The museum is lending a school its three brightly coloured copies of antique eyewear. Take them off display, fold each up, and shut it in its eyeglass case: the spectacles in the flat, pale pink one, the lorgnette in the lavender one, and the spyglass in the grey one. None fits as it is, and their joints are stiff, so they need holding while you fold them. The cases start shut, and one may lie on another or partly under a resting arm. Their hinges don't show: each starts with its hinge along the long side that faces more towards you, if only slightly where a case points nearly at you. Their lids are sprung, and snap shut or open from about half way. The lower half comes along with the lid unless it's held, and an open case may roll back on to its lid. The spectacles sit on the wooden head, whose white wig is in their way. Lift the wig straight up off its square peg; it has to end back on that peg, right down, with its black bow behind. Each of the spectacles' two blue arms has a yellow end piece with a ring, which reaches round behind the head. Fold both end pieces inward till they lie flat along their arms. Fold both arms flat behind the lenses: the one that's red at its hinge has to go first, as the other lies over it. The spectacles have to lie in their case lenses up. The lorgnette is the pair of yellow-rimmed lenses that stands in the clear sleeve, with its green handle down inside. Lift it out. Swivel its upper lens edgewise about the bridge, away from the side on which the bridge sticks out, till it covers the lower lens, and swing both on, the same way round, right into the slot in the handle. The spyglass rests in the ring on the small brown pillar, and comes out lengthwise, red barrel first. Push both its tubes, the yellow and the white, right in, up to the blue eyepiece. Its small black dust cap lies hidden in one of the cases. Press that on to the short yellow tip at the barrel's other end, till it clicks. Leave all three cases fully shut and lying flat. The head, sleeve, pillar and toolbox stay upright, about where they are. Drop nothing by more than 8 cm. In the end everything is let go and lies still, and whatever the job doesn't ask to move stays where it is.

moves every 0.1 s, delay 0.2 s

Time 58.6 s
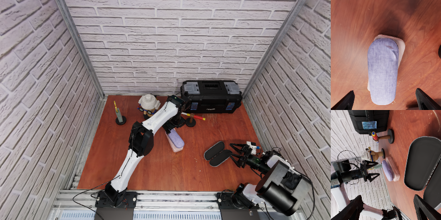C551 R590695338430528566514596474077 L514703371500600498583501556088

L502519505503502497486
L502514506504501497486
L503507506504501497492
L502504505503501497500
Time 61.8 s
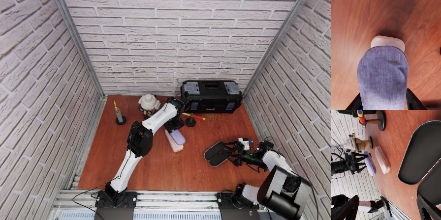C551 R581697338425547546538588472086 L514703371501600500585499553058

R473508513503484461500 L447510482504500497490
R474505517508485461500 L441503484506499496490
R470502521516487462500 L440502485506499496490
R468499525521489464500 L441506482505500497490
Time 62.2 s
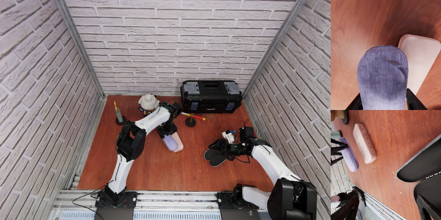C551 R567699337436573523573567487086 L500707362499600497585503553058

R460498527528491468500 L443510481503500498490
R455495531533492472500 L445511479502500499490
R445491531540494479500 L459508485501499499490
R437485531544495486500 L471505489501499500490
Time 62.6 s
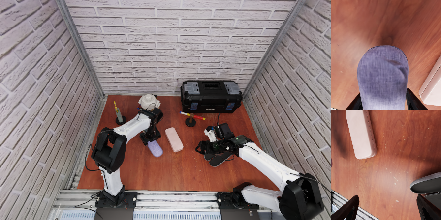C551 R552700338458588524591538519086 L478709352500600498583501556058

R429483525547497495500 L487503498
R424483520547499503500 L495503501
R425489509543501510500 L499511503
R426492501539502515500 L499519502
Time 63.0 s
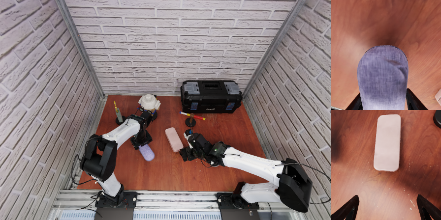C551 R526702339464578551587509548086 L468710348500600499582500558058

R430496493533503518500 L499524502
R431498487528503520500 L499526503
R439502482521503519500 L500524505
R444504479517503517500 L500524505
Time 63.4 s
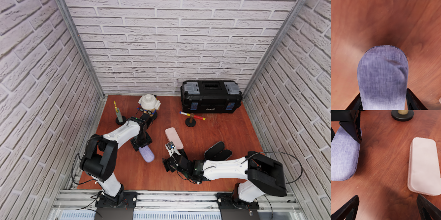C551 R505709333456562566583498556086 L468714347501600500582499557058

R454496484512503515500 L499519504
R463493488508503513500 L499515503
R480488497505504511500 L498512502
R490487503504505509500 L498510501
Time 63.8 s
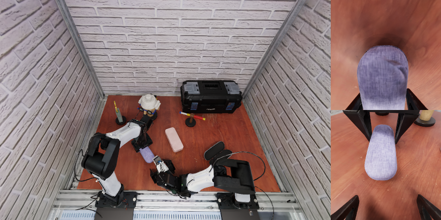C551 R488718322449550570579495561086 L468718348501600501582498557058

R497488505503505508500 L498510500497499501490
R498489505503505507500 L497510500496499501490
R498491504502504507500 L497510499496499501490
R498492504502504506500 L498508500497500501490
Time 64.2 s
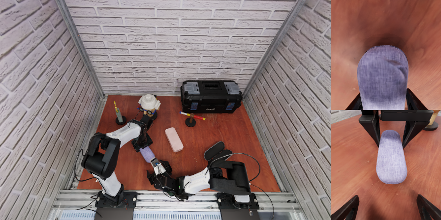C551 R486717322448547571580496560086 L469719349502600502582498557058

R498493503502503505500 L500502501
R499496502501502503500
R499498500 L501499502
L501499501
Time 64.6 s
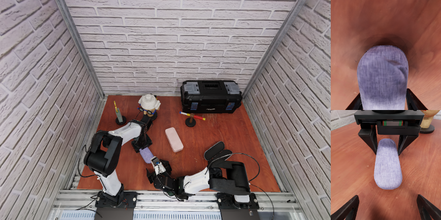C551 R486715323448543574582499558086 L468721348500600499582501557058

L501499501
L501499501
L501499501
L501499502
L501499501
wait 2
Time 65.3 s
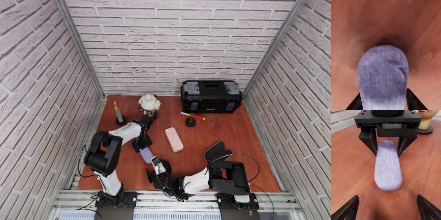C551 R485714323448543574582500557086 L468721348500600499582500557058

hold
R496507508
R492513515500499500500
R489518521
R489518523500497500500
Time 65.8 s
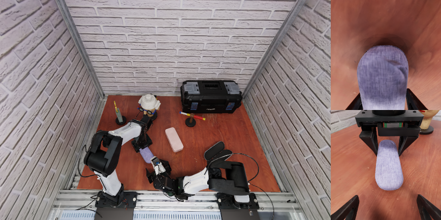C551 R485716323448543574582500557086 L468721349500600499582500557058

R488513520501497501488
R487509515501496502488
R489505510501496502493
R492503507501497501500
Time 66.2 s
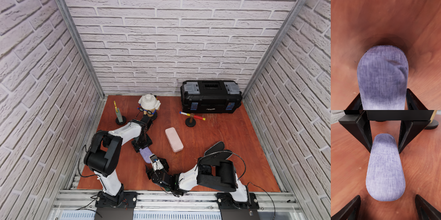C551 R482723330449544574582499557078 L468721349500600499582500557058

R495499505
R496498504
R498498503
R499499503
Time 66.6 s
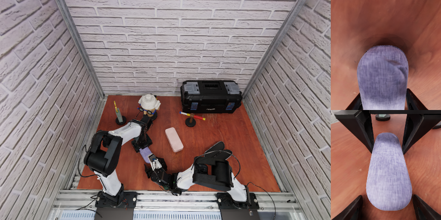C551 R480724331448543573581499558074 L468721349500600499582500557058

R499499503
R499499503
R499500503
R500500502
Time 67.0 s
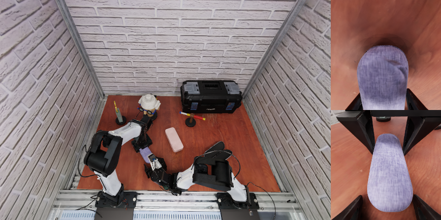C551 R480724331447543573581500559074 L468721349500600499582500557058

hold
hold
hold
hold
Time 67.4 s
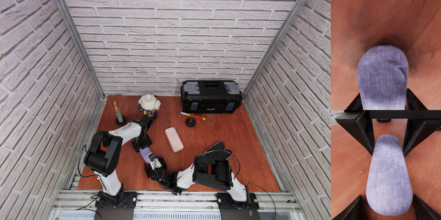C551 R480724332447543573580499559074 L468721349500600499582500557058

hold
R501500500500500500462
R501500500500500500462
R500500499500500501479
R500500499499500501479
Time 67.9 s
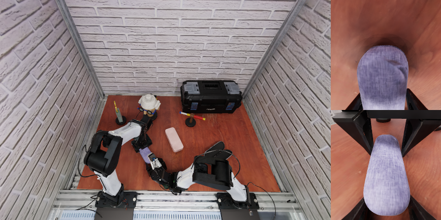C551 R480724332447543573581499559058 L467721348500600499582501557058

R499500499499500501479
hold
L501498501504499495490
L500497501507499490490
L500496501510499486490
L501493502512500483490
R501499502 L502493503513501482490
R502499502 L502493503514501482490
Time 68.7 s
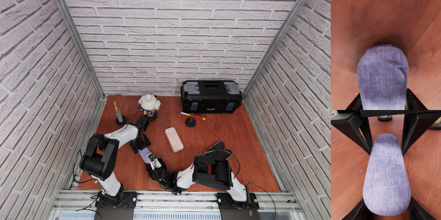C551 R479724332446543572580500560058 L467721348509599505581489558058

R502499502 L502492503515501480490
R502499502 L502492503516502478490
R502499502 L501491502518502476490
R502499502 L500491502519502474490
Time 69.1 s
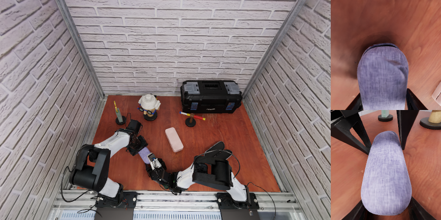C551 R479724331445543572580501560058 L466719347525595516577470556058

R502499502 L500490502520502474490
R503499502 L500491501520502474490
R503500502 L500492500520502474490
R503500502 L499492500520502475490
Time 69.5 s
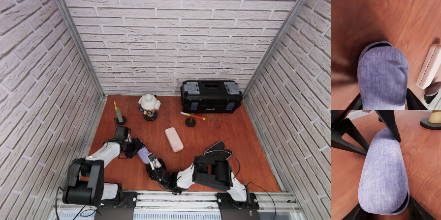C551 R479724331445543572580501560057 L465717347548582532566443549058

R503501502 L500493500519502477490
R503501502 L500494499518503480490
R503501502 L500495499517503482490
R502502501 L500495499516503483490
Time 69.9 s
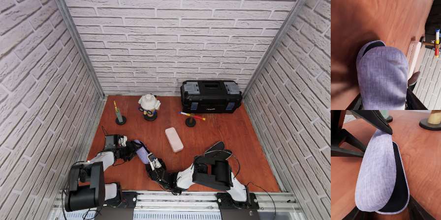C551 R479724331445542572580501560057 L463716346566561544548421539058

R502502501 L500496498515503485490
R502502500 L500496497515502487490
R501502500 L500497497512502490490
R501502500 L500497498511502493490
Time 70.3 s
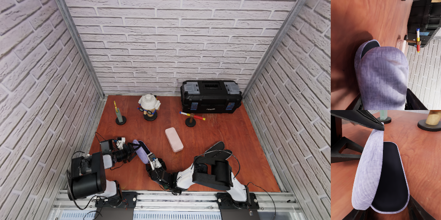C551 R479724332446542573581501559057 L462715346575542551531409528058

R501503500 L501497498508502496490
R500502499 L501498498506501499490
R500502499 L501498498505501500490
R500502499 L501498498505501501490
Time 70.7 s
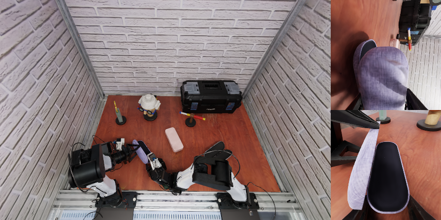C551 R480724332447542574581501558057 L462715346579532553524405522058

R500502499 L501498498505501501490
R500502499 L501498498504501501490
L501498498503501500490
L501498499
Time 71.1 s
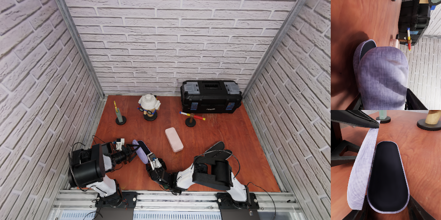C551 R480724332447542573581501559057 L462715345579532553524405521058

L501498499
L501498499
L501498499
L501498499
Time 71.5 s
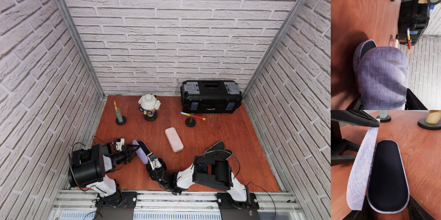C551 R480724332447543573581500559056 L462715345578531554524405520058

L501498499
L501498500
L501498500
L501499500
L501499500
L501499500
L501498500
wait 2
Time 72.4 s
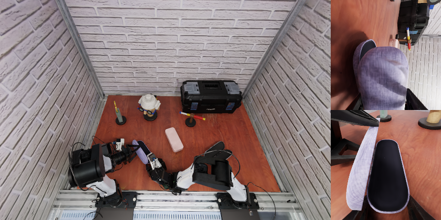C551 R480724332446543573581501559056 L462715345578531554524405520058

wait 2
L501499500501501500517
L500499500501501500517
L500499500500500500512
L497504503497497501500
L489500499496496502500
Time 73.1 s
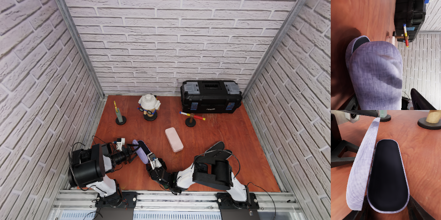C551 R480724332447543573581500559056 L463713344581527552523404514073

L481494494495496502500
R500499499501499500533 L477485489496496502500
R500499498501499500533 L481479483496499500500
R498498498501499501524 L490473478493501498500
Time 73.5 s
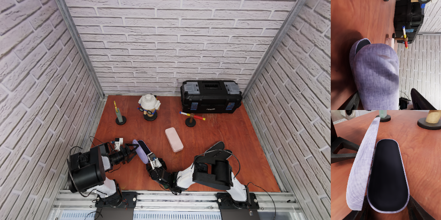C551 R480724332447543573581500559060 L459711345579528555525404514074

R496498497 L497468475490502496500
R500492492 L503469476491502496500
R504485488 L505473479491502495500
R509477482 L507487482490502495500
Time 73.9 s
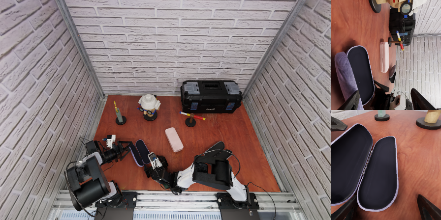C551 R481725333448543573581499559088 L452700344577529557528405511074

R509469478 L506496486491501495500
R508465479500500503500 L504500490493500496500
R508466482499502503500 L502501493494499497500
R508473487499502502500 L501501495495499498500
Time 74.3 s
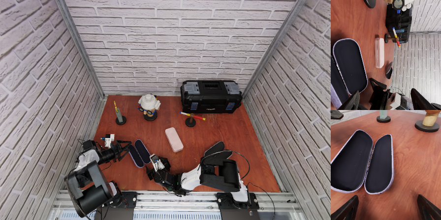C551 R484719328446544572580498561088 L453694340579530554527405513074

R507480490 L501501496495499498500
R505490494 L501501497496499499500
R503497496 L500501498
R501499497
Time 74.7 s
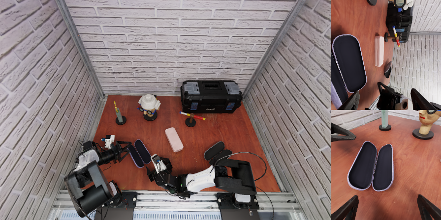C551 R486710324446543572580499560088 L454694339579530553525404516074

R500498497 L500502499
R499497497499502503500 L500502500
R499496497499502503500 L500502500
R499496497 L500502500
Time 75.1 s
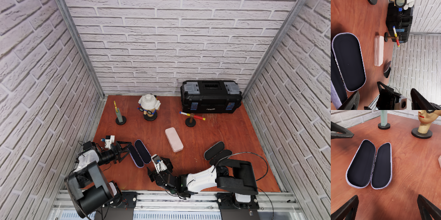C551 R487710324447544573580497560088 L454694339579530553524404517074

R499496499 L500503500
R498496500 L500502500
R498496501
R498497500
